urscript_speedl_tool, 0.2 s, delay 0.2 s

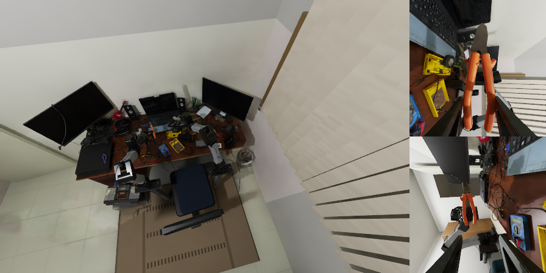R -308 1046 700, -97 13 -22, 13 99 2, 61. L -441 1026 631, 66 13 74, 13 -99 5, 52. Camera 1239, 0 86 51, 100 1 0

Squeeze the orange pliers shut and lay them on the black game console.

speedl(in_tool([0.011, 0.040, -0.110, -0.38, 0.34, -0.25]), a=5) # right
rq_move(84) # right
speedl(in_tool([0.075, -0.042, -0.114, 0.29, 0.46, 0.37]), a=5) # left
rq_move(222) # left
